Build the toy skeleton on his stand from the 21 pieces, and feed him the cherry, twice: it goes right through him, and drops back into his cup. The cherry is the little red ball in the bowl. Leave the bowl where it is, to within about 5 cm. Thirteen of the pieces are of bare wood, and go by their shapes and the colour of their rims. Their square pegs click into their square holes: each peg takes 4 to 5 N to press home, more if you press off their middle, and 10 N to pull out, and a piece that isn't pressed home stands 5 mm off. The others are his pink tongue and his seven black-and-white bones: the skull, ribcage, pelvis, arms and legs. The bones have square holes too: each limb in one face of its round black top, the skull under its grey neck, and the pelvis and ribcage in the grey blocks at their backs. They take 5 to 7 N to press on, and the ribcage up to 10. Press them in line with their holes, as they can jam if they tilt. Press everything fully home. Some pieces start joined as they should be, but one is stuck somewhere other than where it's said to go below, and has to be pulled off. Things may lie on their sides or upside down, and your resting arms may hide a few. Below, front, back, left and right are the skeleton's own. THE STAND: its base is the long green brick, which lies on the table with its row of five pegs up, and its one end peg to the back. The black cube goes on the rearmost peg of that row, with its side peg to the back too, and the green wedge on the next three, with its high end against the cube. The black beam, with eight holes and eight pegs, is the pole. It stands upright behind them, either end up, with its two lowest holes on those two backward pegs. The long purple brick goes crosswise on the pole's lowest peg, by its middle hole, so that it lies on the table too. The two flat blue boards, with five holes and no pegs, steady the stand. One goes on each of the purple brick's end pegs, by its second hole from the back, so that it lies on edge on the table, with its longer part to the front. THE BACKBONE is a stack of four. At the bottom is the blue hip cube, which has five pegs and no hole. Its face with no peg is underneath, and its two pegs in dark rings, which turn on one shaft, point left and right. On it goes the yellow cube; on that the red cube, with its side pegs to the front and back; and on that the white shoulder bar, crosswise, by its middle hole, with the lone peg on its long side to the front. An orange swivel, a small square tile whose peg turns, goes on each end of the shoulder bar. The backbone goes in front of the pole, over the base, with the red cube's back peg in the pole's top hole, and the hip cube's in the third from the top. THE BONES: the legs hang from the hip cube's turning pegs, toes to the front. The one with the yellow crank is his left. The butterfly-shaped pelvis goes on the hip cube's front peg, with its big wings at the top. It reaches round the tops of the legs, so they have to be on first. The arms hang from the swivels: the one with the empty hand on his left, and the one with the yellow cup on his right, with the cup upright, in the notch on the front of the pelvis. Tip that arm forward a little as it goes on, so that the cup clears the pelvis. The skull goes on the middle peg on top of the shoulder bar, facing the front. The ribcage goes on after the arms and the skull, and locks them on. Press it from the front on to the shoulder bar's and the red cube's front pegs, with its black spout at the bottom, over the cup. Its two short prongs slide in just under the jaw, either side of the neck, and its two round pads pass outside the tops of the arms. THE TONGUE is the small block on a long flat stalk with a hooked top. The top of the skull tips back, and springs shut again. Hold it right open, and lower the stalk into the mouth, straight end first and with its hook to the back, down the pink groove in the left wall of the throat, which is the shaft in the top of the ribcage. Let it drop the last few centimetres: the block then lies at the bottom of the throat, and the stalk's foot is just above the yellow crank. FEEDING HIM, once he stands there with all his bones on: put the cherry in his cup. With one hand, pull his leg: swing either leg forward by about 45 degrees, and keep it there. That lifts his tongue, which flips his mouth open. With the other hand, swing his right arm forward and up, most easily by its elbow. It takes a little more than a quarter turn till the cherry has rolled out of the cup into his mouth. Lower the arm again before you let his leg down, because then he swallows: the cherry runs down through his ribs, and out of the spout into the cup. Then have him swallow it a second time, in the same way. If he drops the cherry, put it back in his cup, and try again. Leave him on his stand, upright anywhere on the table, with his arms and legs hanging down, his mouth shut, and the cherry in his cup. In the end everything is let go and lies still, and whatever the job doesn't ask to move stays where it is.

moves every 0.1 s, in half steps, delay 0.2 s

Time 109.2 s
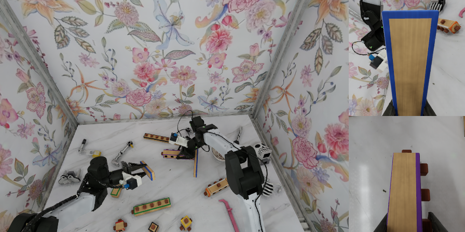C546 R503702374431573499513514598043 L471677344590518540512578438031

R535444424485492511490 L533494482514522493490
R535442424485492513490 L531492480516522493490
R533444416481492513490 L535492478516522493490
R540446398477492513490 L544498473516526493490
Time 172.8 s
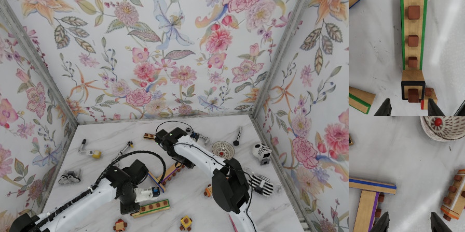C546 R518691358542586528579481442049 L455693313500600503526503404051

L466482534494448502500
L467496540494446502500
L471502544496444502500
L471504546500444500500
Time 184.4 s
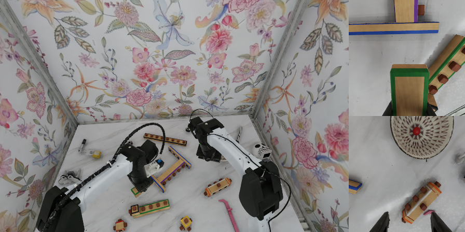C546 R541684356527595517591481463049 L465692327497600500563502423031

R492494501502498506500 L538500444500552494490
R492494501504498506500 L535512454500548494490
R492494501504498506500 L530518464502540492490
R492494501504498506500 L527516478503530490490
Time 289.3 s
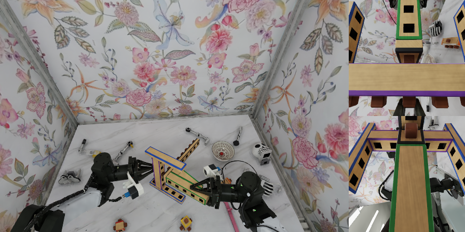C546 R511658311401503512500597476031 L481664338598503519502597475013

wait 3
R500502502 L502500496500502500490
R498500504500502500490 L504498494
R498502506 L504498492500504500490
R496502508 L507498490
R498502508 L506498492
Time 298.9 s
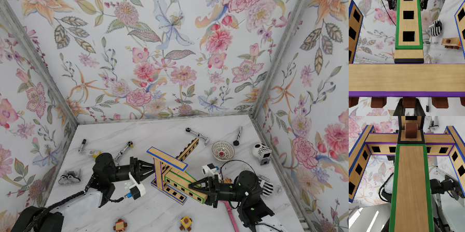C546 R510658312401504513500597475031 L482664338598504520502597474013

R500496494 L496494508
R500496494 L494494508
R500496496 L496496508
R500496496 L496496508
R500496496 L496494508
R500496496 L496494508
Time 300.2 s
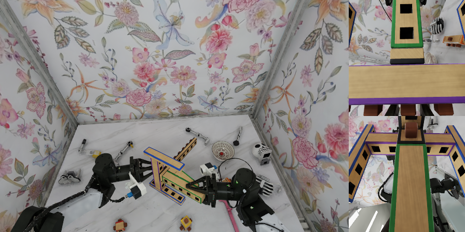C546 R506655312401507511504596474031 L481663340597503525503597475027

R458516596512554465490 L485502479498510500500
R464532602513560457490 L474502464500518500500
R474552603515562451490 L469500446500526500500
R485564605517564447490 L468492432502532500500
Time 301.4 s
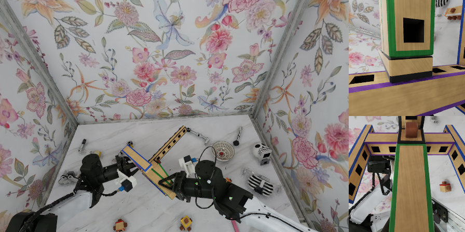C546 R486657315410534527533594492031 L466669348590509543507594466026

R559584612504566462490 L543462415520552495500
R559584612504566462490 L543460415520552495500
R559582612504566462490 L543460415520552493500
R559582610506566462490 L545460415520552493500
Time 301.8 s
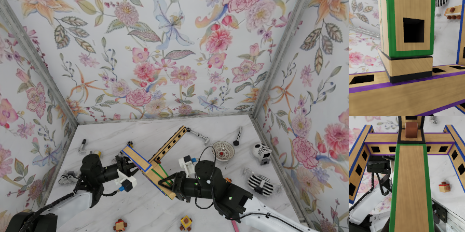C546 R486657315410535527534594492031 L466669348590509543507594466026

R559582610506566462490 L545458415522552493500
R559582610506566462490 L545458415522552493500
R559582610506566462490 L545458415522552493500
R559582610506566462490 L543458415522552493500
R500500500500500500490 L500500500500500500500
hold
R500508506 L504498496
R501510510500506496490 L504496494
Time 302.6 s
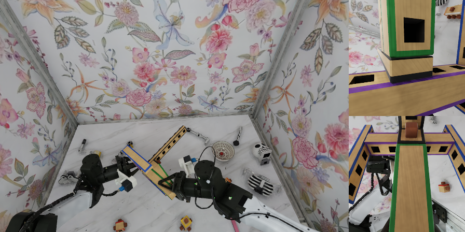C546 R486657316410535527534594492031 L466669348589510544507594465026

R501510510500506496490 L504496492
R501510510 L504496492502506500500
R523510523507518490490 L504496492502506500500
R542510535513532485490 L504494492504506500500
R561514548519542477490 L504494492504506500500
R576518561524552471490 L500494494
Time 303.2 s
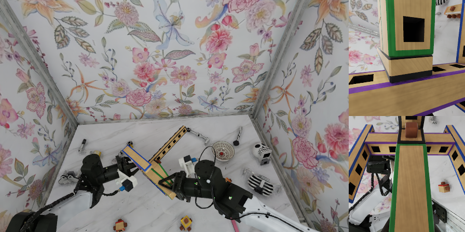C546 R487657315411536528535593492031 L467669348590510543507594465026

R585524577530560464490 L492496500
R594532592535568458490 L488498501
R598534598537570456490 L488500501
R589520588539562460490 L492498500
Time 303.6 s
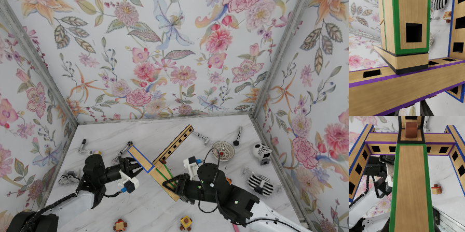C546 R494662319422545544548588494031 L468669347590509542506594466027

R577512577540552462490 L490500501
R572510573541548460490 L490498501
R562514566541542458490 L490500503
R554522563537540456490 L490500503
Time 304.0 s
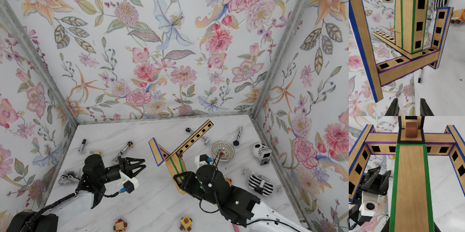C546 R502666327439551561561579495031 L468669347591509541506594466027

R548528561535538452490 L490500503
R544530559535536452490 L490500503
R537530556537532450490 L490500503
R531526554539530452490 L490500503
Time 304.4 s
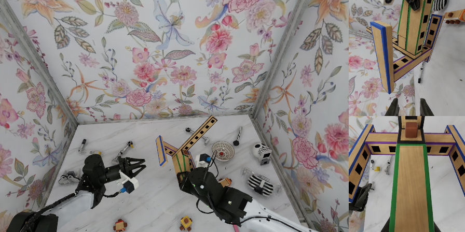C546 R505673332457556571578563498031 L468669347591509541506594466027

R519528549539528452490 L490500503
R511530545539526452490 L490500503
R504534538539524454490 L494500502
R500534532541522456490
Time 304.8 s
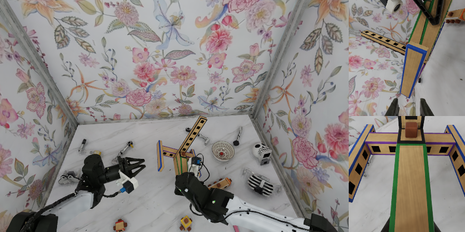C546 R503684334472559576592540503031 L467669347591509541506594467027

R508506533538524472490
R506502528540524476490
R502504524539524478490
R506498524537524482490
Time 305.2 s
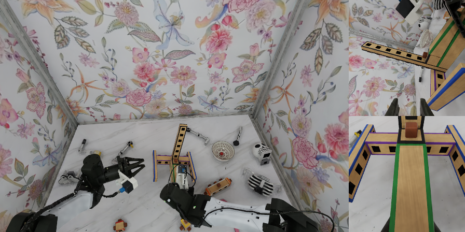C546 R499695333480559578597520509031 L467669347591509541506594467027

R503504514533522484490
R505494514535522488490
R503490514537524490490
R507490512535524492490
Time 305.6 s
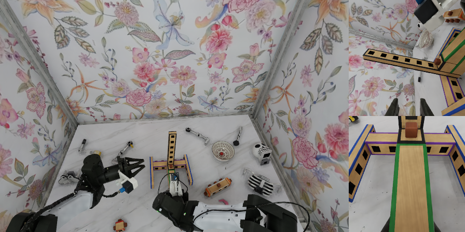C546 R495704331484558580599509513031 L467669347591509541506594466027

R513484517534524494490
R517478519534526498490
R521472523534526500490
R521472521532526502490
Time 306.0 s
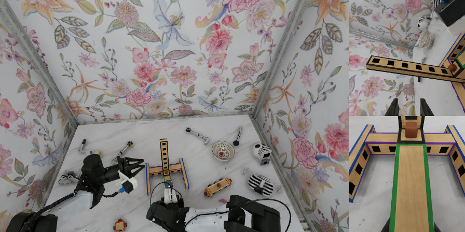C546 R492710328486556581599502516031 L467669347591509541506594466027

R521470521530526502490
R523472519528526502490
R525472522528526502490
R527476520526524502490
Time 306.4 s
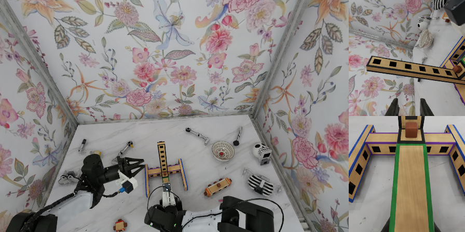C546 R490711327486554583599501516031 L467669347591509541506594466027

R525478518526524500490
R527478518526524502490
R529476518524522501490
R531474520524522499490
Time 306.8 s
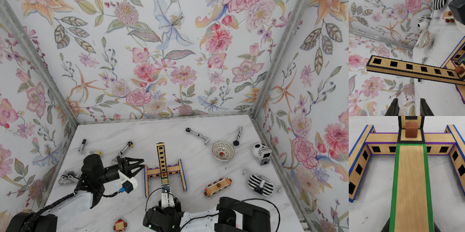C546 R490712326487553584599501515031 L467669347591509541506594466027

R531474522524522499490
R533474522522522499490
R533474522522522499490
R533474522522522499490
R533474522522522499490
R533474522522522499490
R533474522522522499490
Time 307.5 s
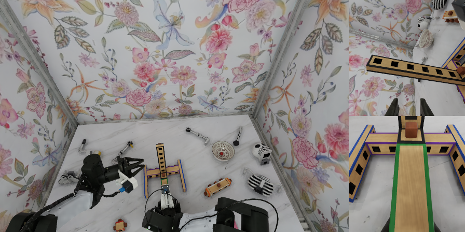C546 R489712326486553584599501515031 L467669347591509541506594466027

R531474522522520497490
R529476520520518495490
R529476520520516493490
R527476518520514493490
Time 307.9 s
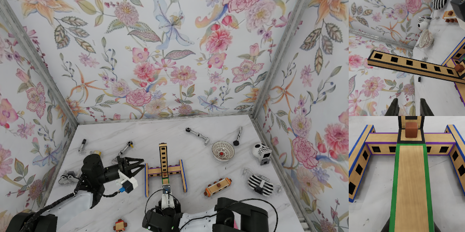C546 R490712326488552585599504512031 L467669347591509541506594466027

R527476518521512491490
R527476518521512491490
R527474518521512491490
R527476518521512491490
R527476518521512491490
R527476518521512491490
R527476518521512491490
R527474518521512491490
R525476516518512493490
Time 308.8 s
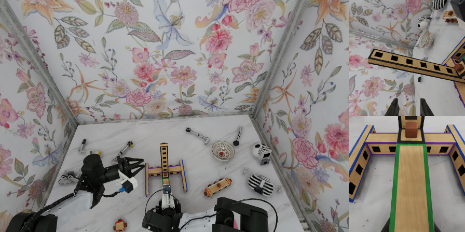C546 R490711327489551586599504510031 L467669347591509541506594466027

R523480513516510493490
R521482513514510493490
R519484511512508493490
R519484511512508493490
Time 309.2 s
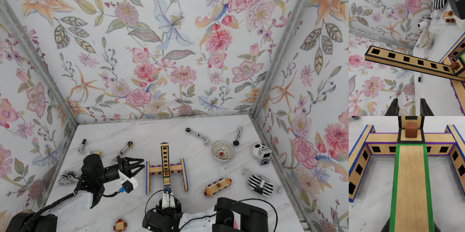C546 R491711327490549587599504509031 L467669347591509541506594466027

R519484511512508493490
R519484511512508495490
R519484511512508493490
R519484511512508493490
R519484511512508495490
R519484511512508495490
R519484511512508495490
R519484511512508493490
R517482509512508495490
R516478503508504495490
R514478499506504494490
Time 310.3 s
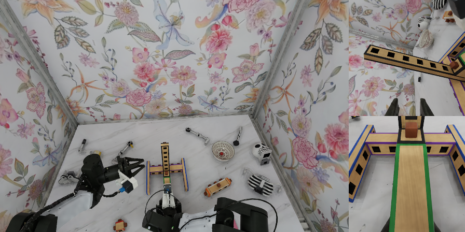C546 R491710327491548587600503509031 L467669347591509541506594466027

R514480499504504494490
R512478499506504496490
R510476503506504498490
R508474502508504500490
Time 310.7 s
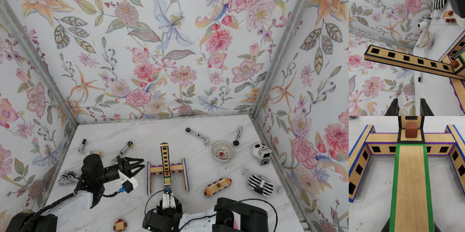C546 R492711327492549587600500509031 L467669347591509541506594466027

R508474504508504500490
R508474504508504500490
R508474504508504500490
R508474504508504500490
R506474504508504500490
R508474504508504500490
R506478504506504500490
R506484502
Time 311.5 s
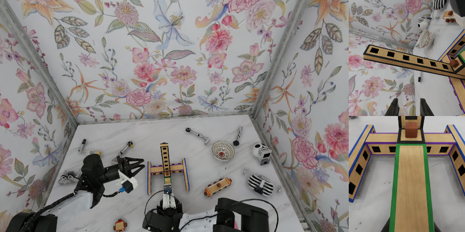C546 R492710327492548587600501509031 L467669347591509541506594466027

R504488502
R504488502
R502486502
R502486502
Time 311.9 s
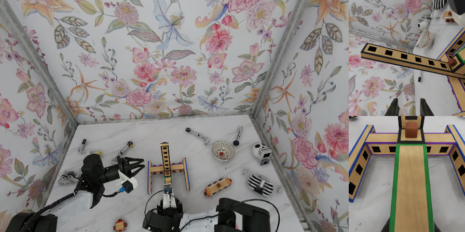C546 R493709327493548587600500509031 L467669347591509541506594466027

R502486502
R502486504
R502486504
R502486504
R502488502
R500488502
R500488502
R502488502
R500488504
R500500504
R500508504
R500510504502502502490
R500516504
R502524502
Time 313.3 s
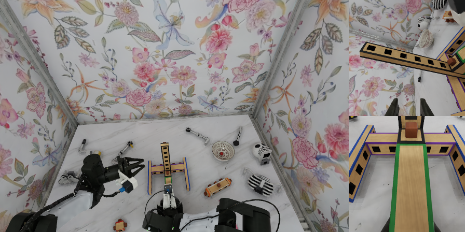C546 R493709327492547588600501508031 L467669347591509541506594466027

R504530502500502500490
R506530502
R508534500
R510536501
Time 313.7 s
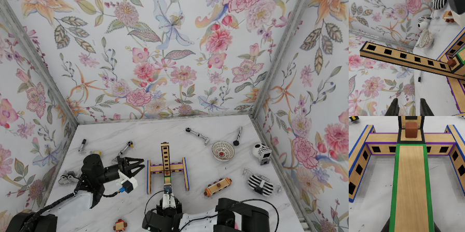C546 R492710327492547588600502508031 L467669347591509541506594466027

R512540501
R514538501
R512532501
R512526501
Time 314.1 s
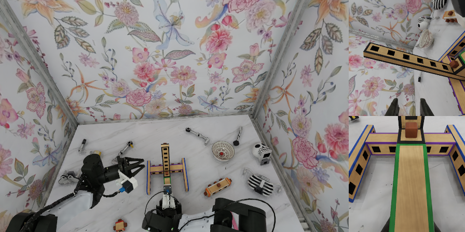C546 R491712327492547588600503508031 L467669347591509541506594466027

R512524501
R514524501
R514526501498502494490
R514526499498502494490
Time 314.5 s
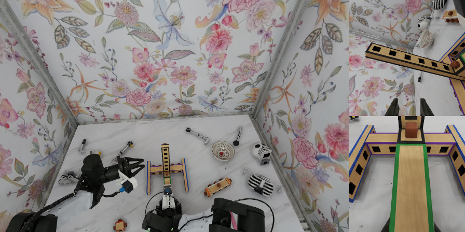C546 R491712327491547588600503508031 L467669347591509541506594466027

R514526499498502494490
R514526499498502494490
R514524501498502494490
R514526501498502494490
R512522501
R512518501
R512516501
R512516501
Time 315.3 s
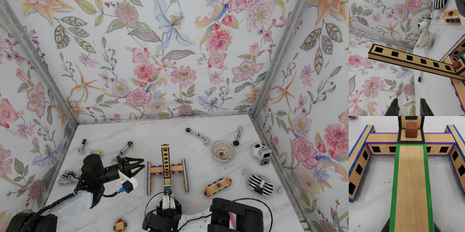C546 R492713327492547588600502508031 L467669347591509541506594466027

R512516501
R512516501
R512516501
R510514501
R506510500
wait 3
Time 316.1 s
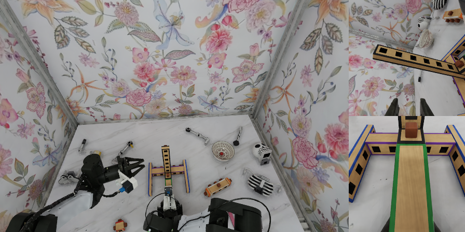C546 R493715327493547588600501508031 L467669347591509541506594466027

R502502502500500500514 L497518484482498499500
R502500502500500500507 L492534465464496500500
R503486476500500500506 L489550459446492501540
R505484444492496498500 L486568461432488500540
R507476420488494495500 L484578471424484499532
R508468410488494495500 L481584477420480499514
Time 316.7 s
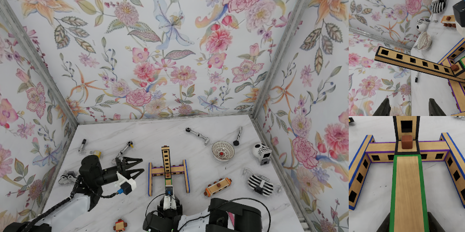C546 R493712326495542590600503505038 L466668343590513541507590456066

R513466415486498493500 L481580479420478499507
R519470417487500489500 L481574481422476499500
R524484441487500487500 L481568483424474501500
R528498466487500485500 L479562485426474501500
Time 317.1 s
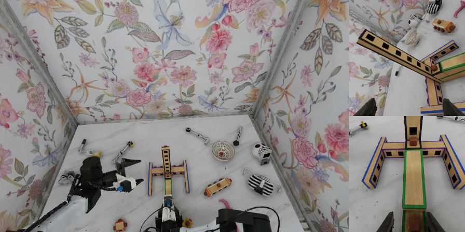C546 R491704312490541591599507508038 L464677340586528542513568428079

R529508484487502485500 L479552489428472500500
R523510489487500487500 L477546491430472500500
R517508491487498489500 L477544489432470502500
R513508491487498489500 L477542487432470502500
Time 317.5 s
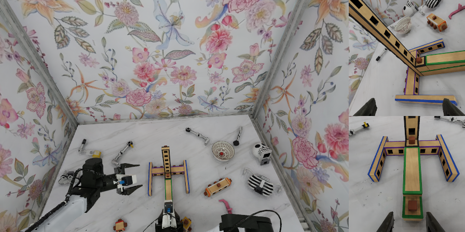C546 R493703311492542591600505506038 L462683339582539542521547414079

R513508489487498489500 L477542485432468502500
R513508489487498489500 L477542483432468502500
R513508491487498489500 L475542480434466504500
R511508491487498489500 L475542478434466504500
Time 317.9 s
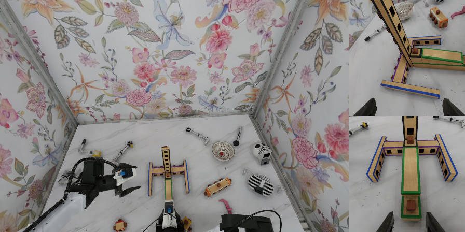C546 R493703310493542591600505506038 L459686338576551540534522408079

R511508491487496489500 L475542476434466506500
R511508489487496489500 L474542474434466506500
R511508489487496489500 L474542472433464508500
R511508491487496489500 L474546468431464508500
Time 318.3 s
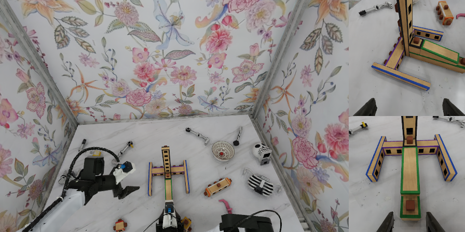C546 R493703310493542591600505506038 L456688336570562537548499412079

R511508491487496489500 L472544466431462510500
R511508491487496489500 L472542464433462510500
R511508489487496489500 L472540460433462512500
R511508489487496489500 L473538456433462512500
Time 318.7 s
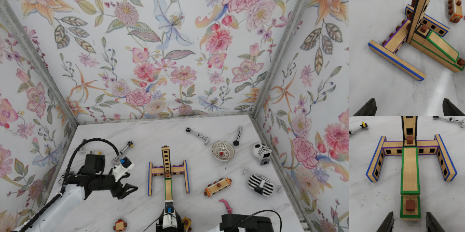C546 R493703310493542591600505506038 L452691333561574530564477427079

R509510489487496489500 L473536454433462514500
R509512491487496489500 L473534450435462514500
R509514491487498489500 L475532448435462516500
R509514491487496489500 L473532444435462518500
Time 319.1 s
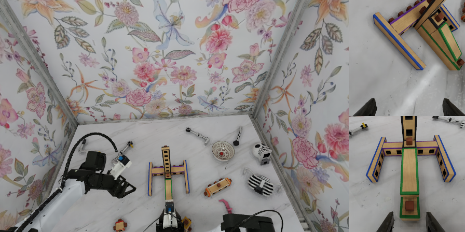C546 R493702310493542591600505506038 L449693331554582522576465445079

R507512488487496489500 L473530444437462520500
R507512490487496491500 L472528440437462522500
R507514490487496491500 L474526436436462524500
R507512490487496491500 L474524434436462526500
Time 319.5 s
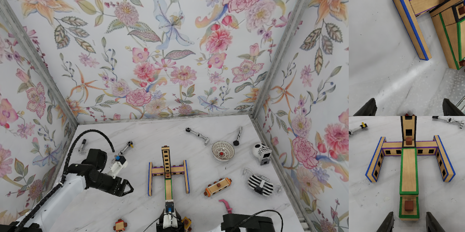C546 R494702310493542591600504506038 L446694327545589511586460469079

R505512488487496491500 L474524430436462528500
R505512488487496491500 L473524426436464530500
R507514488487496491500 L473522422436464532500
R507512490487496491500 L473520420438464534500
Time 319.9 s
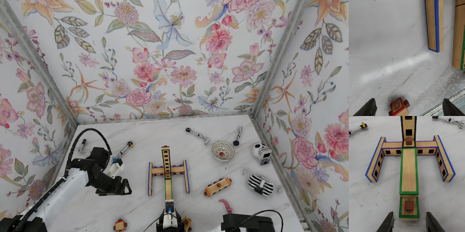C546 R494702310493542591600504506038 L443695321534594496594466498079

R507514490487496491500 L477522414438466538500
R507514490487496491500 L478524408437466540500
R505514488487496491500 L484536399439474540500
R507514488487496491500 L487544389441478540500
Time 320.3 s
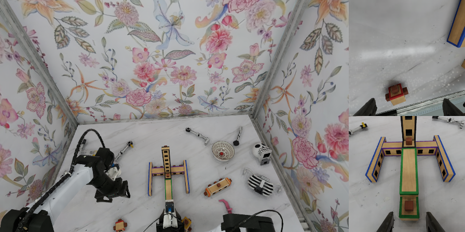C546 R494702310493542591600505506038 L442697316524595483596478517079

R507514488487496491500 L491544395450486533500
R507514490487498491500 L488542403456492527500
R507514490487496491500 L485528427467496520500
R507514490487496491500 L482518443473498516500
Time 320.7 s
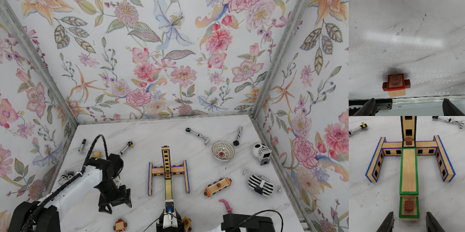C546 R494702310493542591600504506038 L444702306515594469596493527079

R507514488487496491500 L481512451475500512500
R505514488487496491500 L481512453477500513500
R507514490487496491500 L483512453477502513500
R507512490487498491500 L483512453477502513500
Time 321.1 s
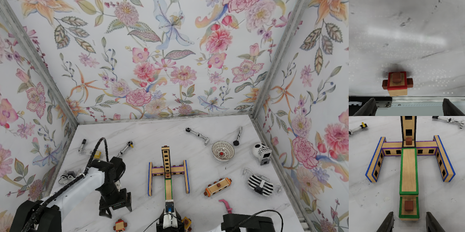C546 R494702310493542591600504506038 L444702305515594468596494528079

R507514490487496491500 L483510455477502511500
R505512488487496491500 L481510453477502511500
R505514488487496491500 L483510453477502511500
R505514488487496491500 L483510453477502511500
R507512490487496491500 L483510453477502511500
R507512490487496491500 L483510453477502511500
R507514490487496491500 L483510453477502511500
R505514488487496491500 L485508459477502511500
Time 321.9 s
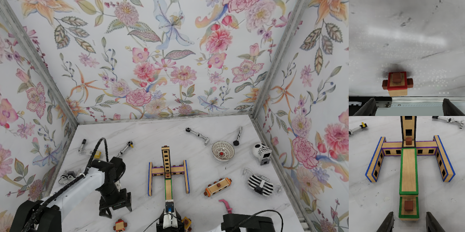C546 R494702310493542591600504506038 L443703305514593468596495528079

R505514488487496491500 L484506461479502511500
R505514488487496491500 L484504461479502511500
R507514490487498491500 L486502463481502509500
R507514490487498491500 L486502463481502509500
